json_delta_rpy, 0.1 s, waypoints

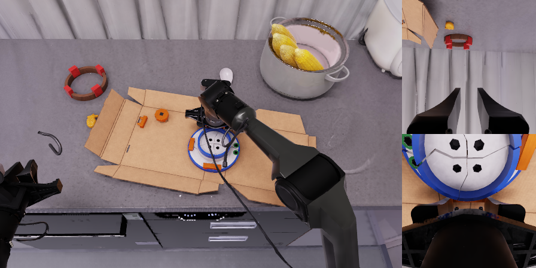R 442 -60 32, 32 -6 -94, 14 99 -1, 49. L 231 339 202, 91 16 -39, -17 98 0, 20. Camera -8 -2 711, 52 -2 -85, -3 -100 0

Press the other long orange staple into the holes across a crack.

{"right": {"position": {"x": -14.2, "y": -5.6, "z": -26.0}, "rotation": {"roll": -2.0, "pitch": 2.8, "yaw": -1.1}, "grip": 0.07}, "left": {"position": {"x": 0.8, "y": 1.1, "z": -0.2}, "rotation": {"roll": 0.3, "pitch": 0.0, "yaw": 0.2}, "grip": 0.22}}
